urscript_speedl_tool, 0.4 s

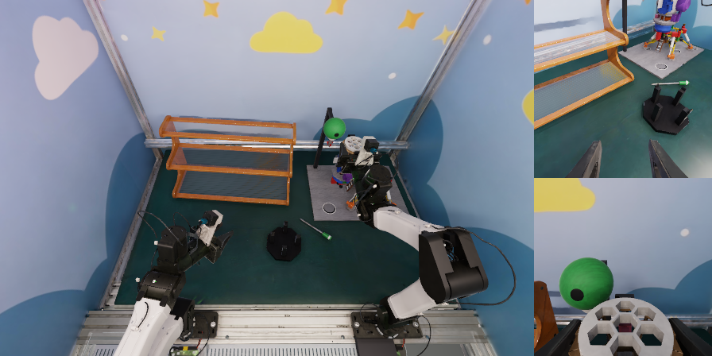R 305 566 612, -3 -15 99, 100 2 3, 78. L -114 684 359, 59 34 74, 78 0 -63, 44. Camera 882, 2 77 64, 100 -2 0

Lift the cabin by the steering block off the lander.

speedl(in_tool([-0.073, -0.088, -0.032, 0.03, 0.00, 0.01]), a=5) # right
rq_move(86) # right
speedl(in_tool([0.000, 0.000, 0.000, 0.00, 0.00, 0.00]), a=5) # left
rq_move(134) # left
